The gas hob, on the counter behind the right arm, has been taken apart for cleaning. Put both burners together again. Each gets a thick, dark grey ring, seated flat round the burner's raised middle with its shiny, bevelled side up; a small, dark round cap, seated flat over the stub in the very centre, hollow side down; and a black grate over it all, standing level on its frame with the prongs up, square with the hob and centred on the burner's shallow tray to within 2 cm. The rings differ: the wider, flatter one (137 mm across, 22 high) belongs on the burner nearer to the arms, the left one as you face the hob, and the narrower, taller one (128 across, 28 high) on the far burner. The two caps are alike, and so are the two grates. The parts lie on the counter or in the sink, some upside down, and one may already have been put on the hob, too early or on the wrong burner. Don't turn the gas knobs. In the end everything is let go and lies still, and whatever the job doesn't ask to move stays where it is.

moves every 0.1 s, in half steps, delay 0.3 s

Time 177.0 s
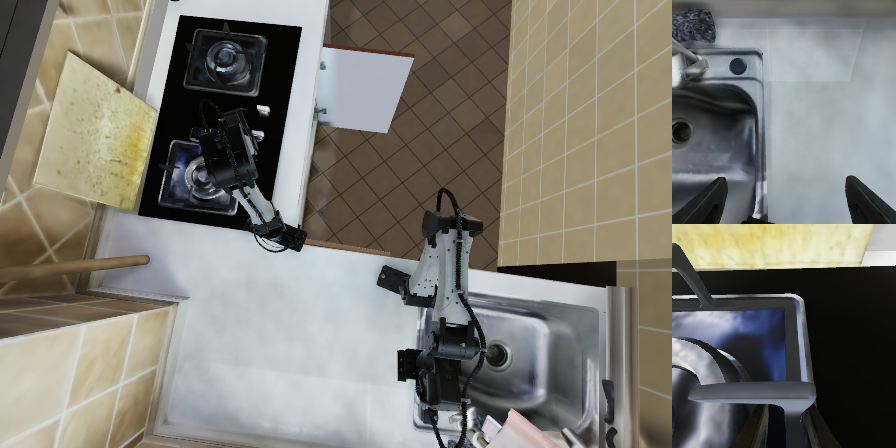C581 R390760354416552513515500599025 L550720187492587451401499513083

R533450507506498481500
R528436513507500478500
R523420515507500474506
R525416510505500473506
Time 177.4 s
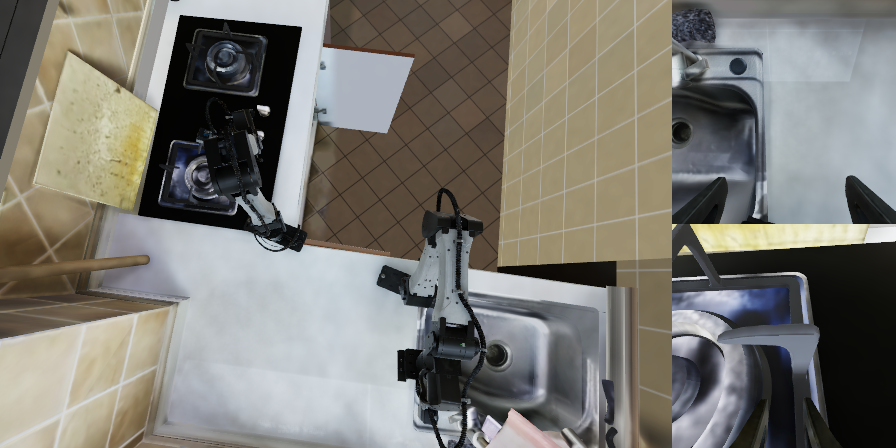C581 R396760352420559511515502599025 L550720187492587451401499513083

R519406506500500472523
R515396501498500473520
R509420496498500479510
R505448492499500487500
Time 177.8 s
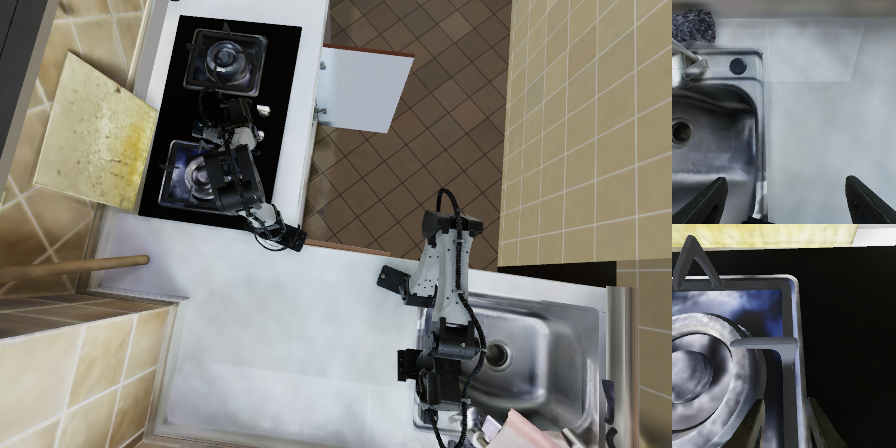C581 R399750354427568513515498599035 L550720187492587451401499513083

R504474488499500492500
R502480495
R497474503506498500500
R497470508509498501500
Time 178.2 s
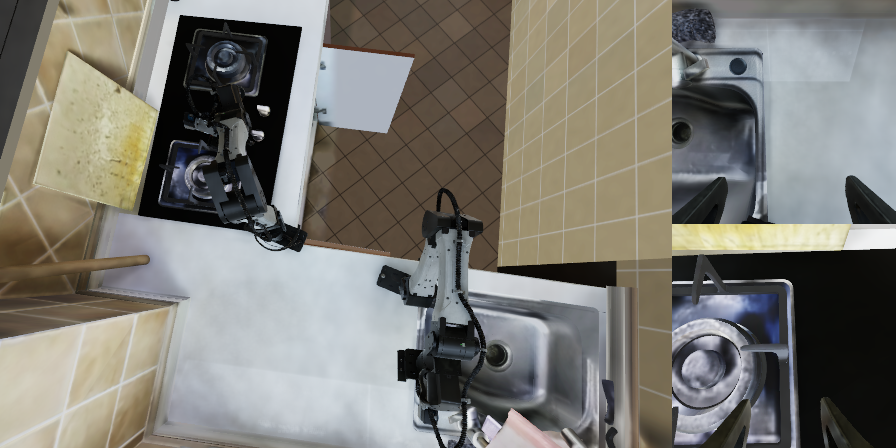C581 R401742354434574511516499599050 L550720187492587451401499513083

R495470510510498503500
R493474511510498503500
R496484506507500502500
R497496503
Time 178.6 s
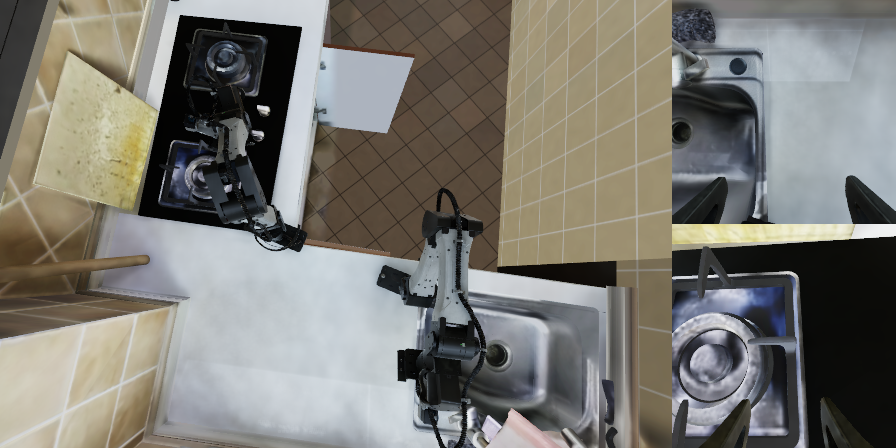C581 R401742353435576510515500599050 L550720187492587451401499513083

hold
hold
hold
hold
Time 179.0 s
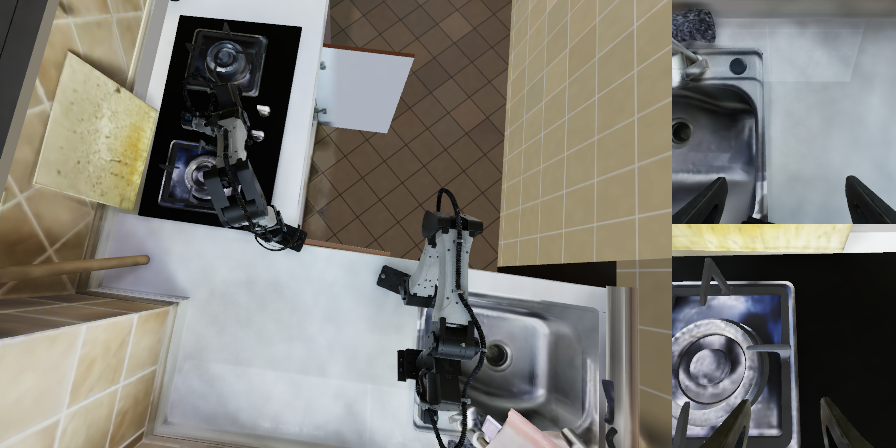C581 R401739354435575512515497599050 L550720187492587451401499513083

hold
hold
hold
hold
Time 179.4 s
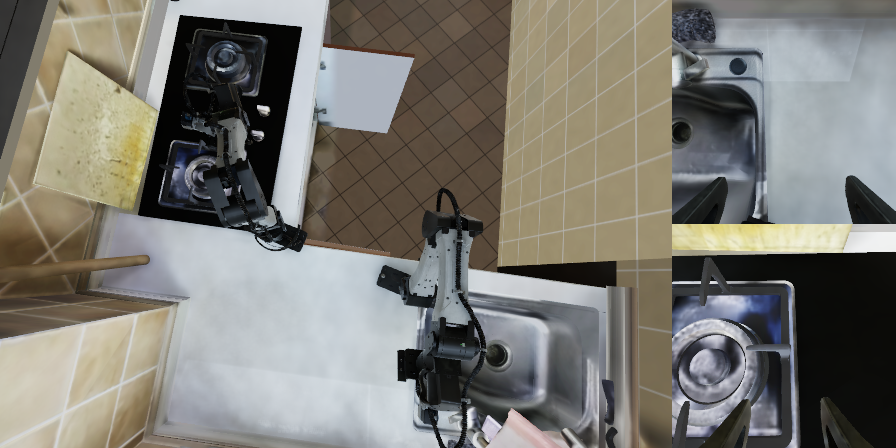C581 R401739354435575512515497599050 L550720187492587451401499513083

hold
hold
hold
hold
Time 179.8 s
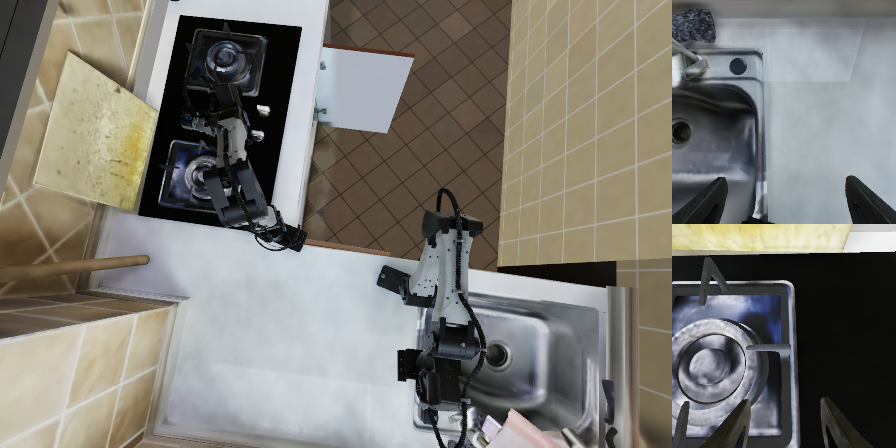C581 R401739354435575512515497599050 L550720187492587451401499513083

hold
hold
hold
hold
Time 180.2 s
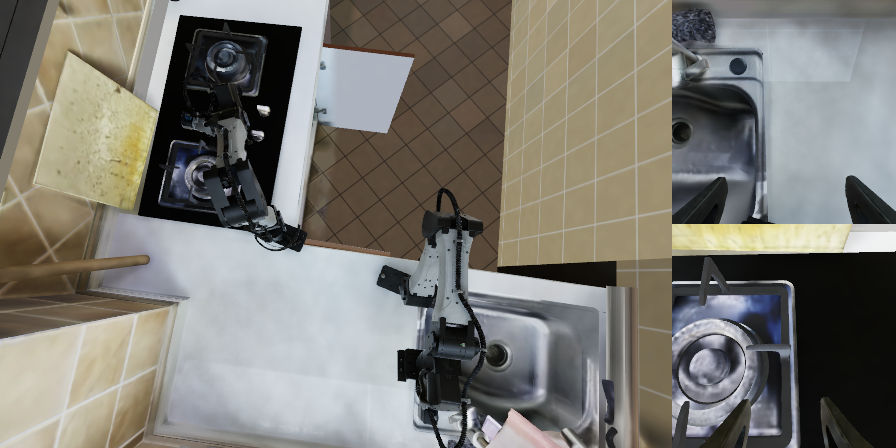C581 R401739354435575512515497599050 L550720187492587451401499513083

done
